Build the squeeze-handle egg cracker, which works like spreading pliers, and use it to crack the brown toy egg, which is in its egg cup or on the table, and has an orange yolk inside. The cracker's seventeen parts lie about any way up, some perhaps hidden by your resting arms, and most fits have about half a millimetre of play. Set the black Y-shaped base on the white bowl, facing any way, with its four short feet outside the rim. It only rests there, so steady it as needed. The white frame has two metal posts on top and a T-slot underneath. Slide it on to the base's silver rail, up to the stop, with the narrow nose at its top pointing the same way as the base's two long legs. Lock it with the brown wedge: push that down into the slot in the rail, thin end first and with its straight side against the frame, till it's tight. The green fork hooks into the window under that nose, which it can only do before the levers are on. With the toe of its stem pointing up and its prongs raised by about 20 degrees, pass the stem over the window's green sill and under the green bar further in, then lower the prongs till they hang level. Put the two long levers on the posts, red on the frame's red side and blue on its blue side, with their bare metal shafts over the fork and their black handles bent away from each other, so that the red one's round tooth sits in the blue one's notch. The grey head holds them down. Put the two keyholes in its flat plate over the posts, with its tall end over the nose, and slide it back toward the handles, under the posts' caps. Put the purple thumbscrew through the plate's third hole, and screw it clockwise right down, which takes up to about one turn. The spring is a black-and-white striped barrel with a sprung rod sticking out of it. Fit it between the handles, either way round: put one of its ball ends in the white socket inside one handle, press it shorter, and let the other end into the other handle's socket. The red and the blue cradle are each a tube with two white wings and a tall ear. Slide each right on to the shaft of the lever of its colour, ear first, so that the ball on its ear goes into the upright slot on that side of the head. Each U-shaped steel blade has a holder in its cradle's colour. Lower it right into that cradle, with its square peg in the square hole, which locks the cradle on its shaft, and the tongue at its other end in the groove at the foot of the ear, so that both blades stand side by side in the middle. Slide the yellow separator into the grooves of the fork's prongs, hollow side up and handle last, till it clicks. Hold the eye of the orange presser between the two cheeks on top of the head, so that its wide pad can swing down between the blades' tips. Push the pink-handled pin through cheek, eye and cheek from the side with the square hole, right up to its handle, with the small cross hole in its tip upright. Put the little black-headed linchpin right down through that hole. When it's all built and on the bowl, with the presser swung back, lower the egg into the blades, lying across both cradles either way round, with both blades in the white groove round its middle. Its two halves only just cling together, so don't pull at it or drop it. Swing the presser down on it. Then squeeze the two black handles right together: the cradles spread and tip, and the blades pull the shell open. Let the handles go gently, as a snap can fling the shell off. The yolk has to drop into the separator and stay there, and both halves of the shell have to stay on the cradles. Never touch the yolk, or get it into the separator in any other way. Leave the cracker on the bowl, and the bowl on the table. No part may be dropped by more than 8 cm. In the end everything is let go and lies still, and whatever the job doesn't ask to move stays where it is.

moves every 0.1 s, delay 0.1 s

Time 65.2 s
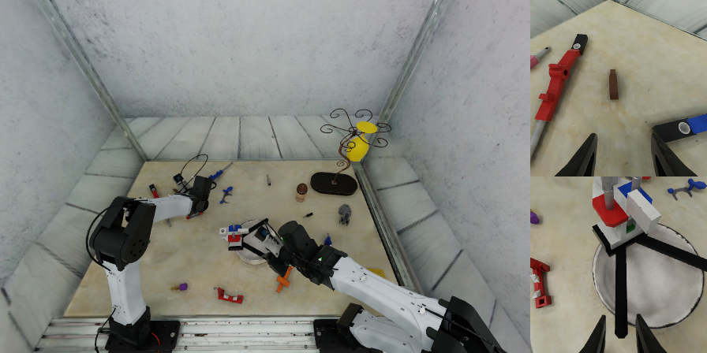C548 R497669320437569535547498588028 L413685386444555562574500567045

L489493505503495504500
L489493505503495504500
L489493505503495504500
L489494505503495504500
L490495504503495504500
L492498503502497503500
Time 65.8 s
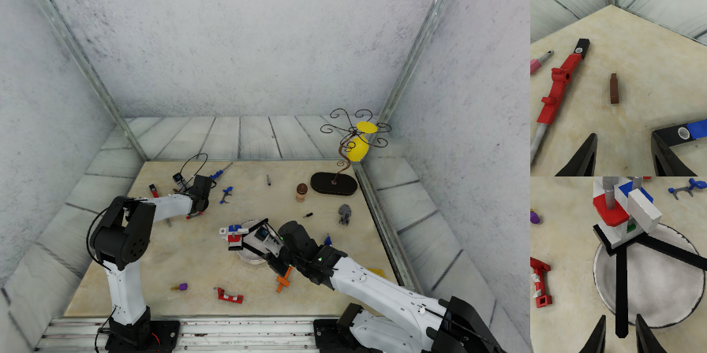C548 R497669320437569535547498588028 L412684386442553562573500568045

L494499502501497502500
L495499502
L495499502
L495499501
L495500501
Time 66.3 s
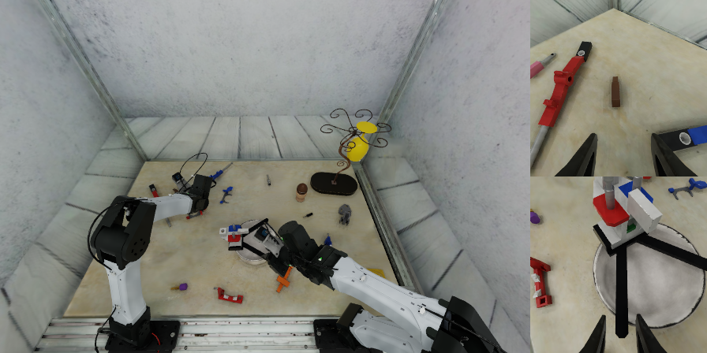C548 R497669320437569535547498588028 L411684387440551562572500570045

L496500500
L496501500
L497501500
L497501500
L488511507
L481518512
L478521514
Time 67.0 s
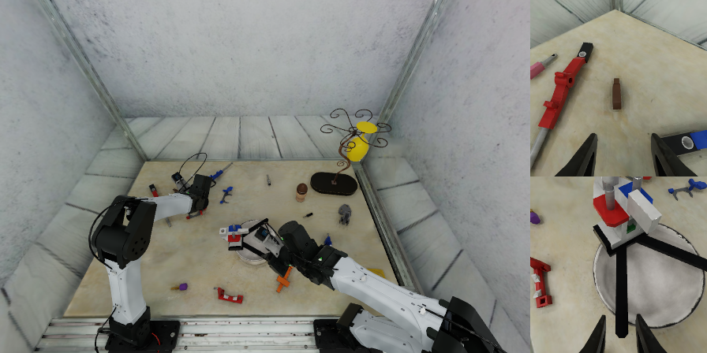C548 R497669320437569535547498588028 L409685388439551561571500571045

L482519515
L489512517
L494508518501503499500
L495507517501503499500
L496506513500503499500
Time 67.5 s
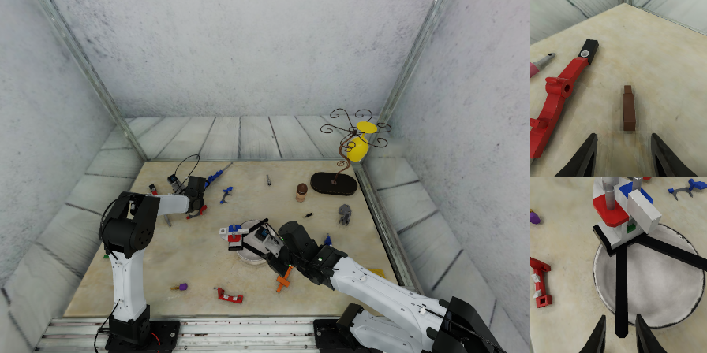C548 R497669320437569535547498588028 L402692391436551558568502573045

L497507510500503499500
L498507510500504499500
L498506511500503498500
L497506511500503498500
L497505511500503499500
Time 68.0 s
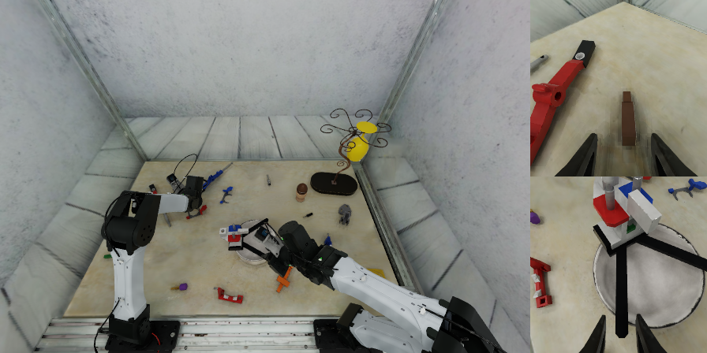C548 R497669320437569535547498588028 L399694394437551558569502573045

L499505508500503499500
L501504506499503499500
L502503505500503499500
L502502505500503499500
L502503504500503499500
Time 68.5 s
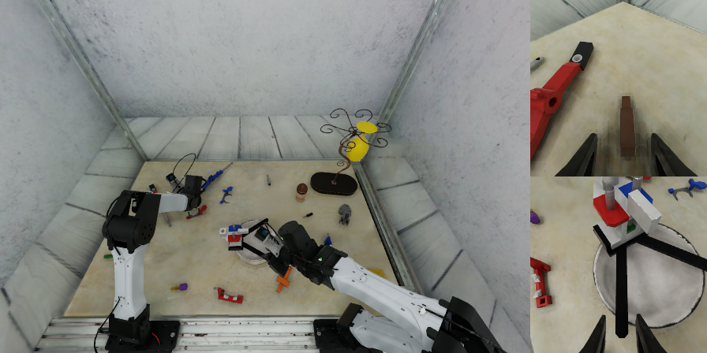C548 R497669320437569535547498588028 L398694395437550559569502573045

L502503504499503499500
L502503503499503499500
L502503503
L502503503
L502503503
L502503503
L502503503
L501503503
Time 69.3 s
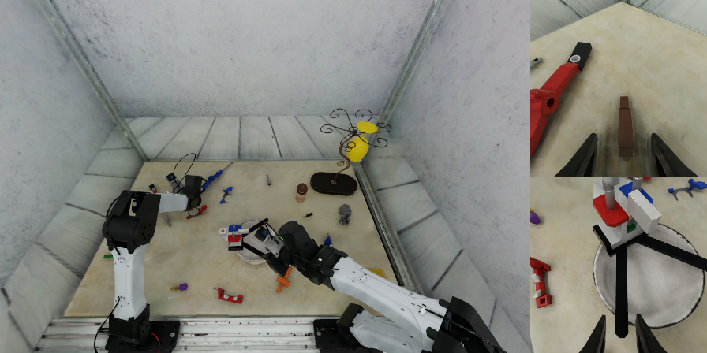C548 R497669320437569535547498588028 L399694396437551559569502572045

L501502502
L500501502
hold
hold
L500500501501500500460
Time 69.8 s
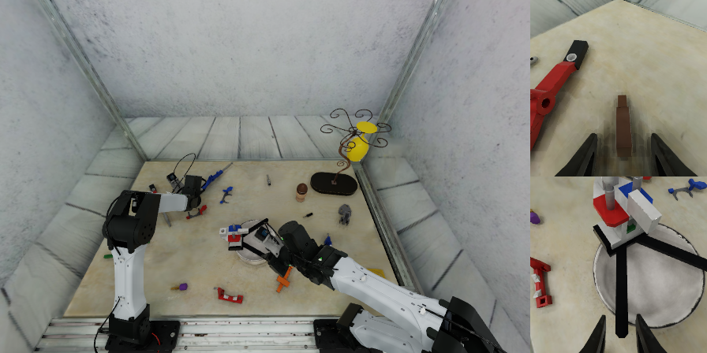C548 R497669320437569535547498588028 L399695396439552560571502571045

L500500501501500500460
L500500501501500500476
L500500500500500500488
L500500500500500500488
L500501500500500500488
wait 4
R484480515506496505516 L500485500
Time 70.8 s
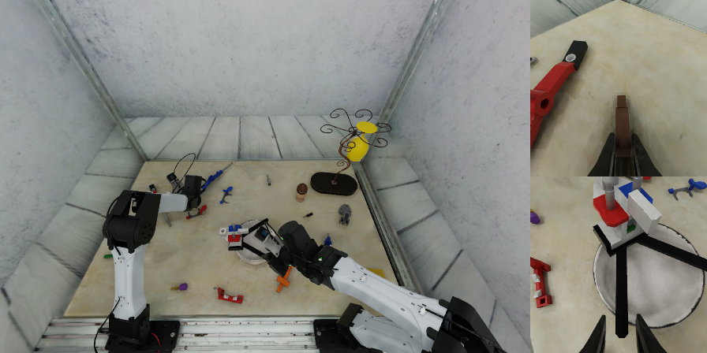C548 R497669320437569535547498588028 L399695396439551560571501571012

R468460531511492511516 L500471500
R455444545517487517508 L509457501503502493490
R450439549521484520500 L518444502506504487490
R452441549526481520500 L536433502511508473490
R452440550531479520500 L552431501514511462490
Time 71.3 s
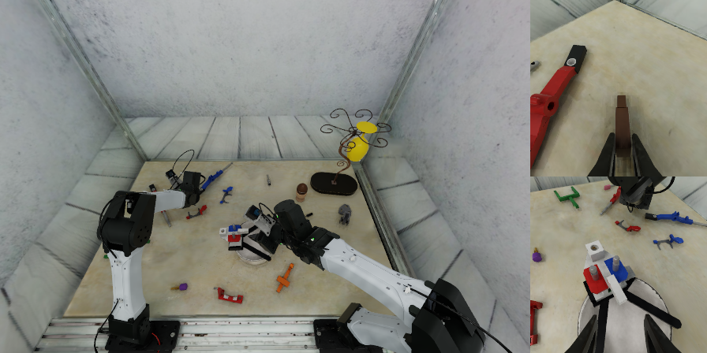C548 R486653334425553539540490591043 L401688396444555561572497569012

R455443553538477521500 L565435492512514454490
R458446554543476521500 L573440485509515450490
R468459550548476520500 L578443474505516449490
R475468544552477518500 L578443465501516448490
R484482533555478516500 L575442456498516450490
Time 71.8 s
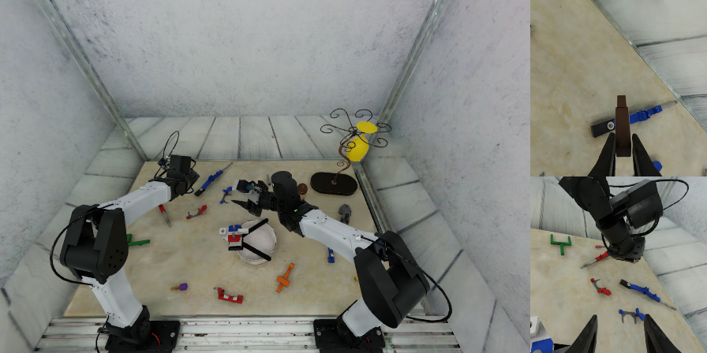C548 R472637358408518535525458587043 L421665394487564575567450555012

R489492524557479514500 L571441449495516451490
R485495512546484511500 L567441442492517454490
R479495504534488508500 L564443436490517455490
R483490496521493505500 L559444430487518458490
R488491493513495503500 L556444426486518459490
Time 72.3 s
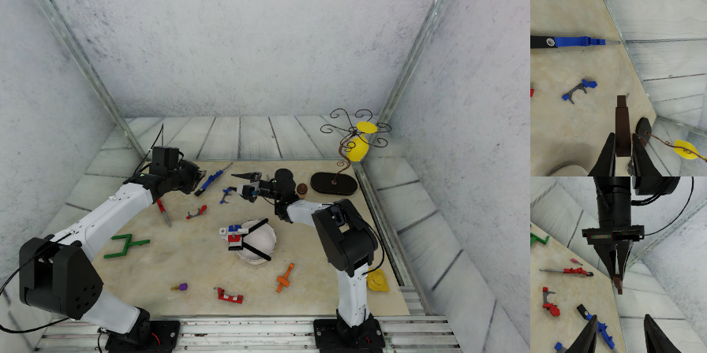C548 R468638370402491519519422559043 L443643378535561571539421548012

R494501493506497501500 L540462443488514471490
R496507496 L525478462491509482490
R496509498 L514494478493505491490
R496510499 L509499485495503495490
R496511499 L507498488497503496490
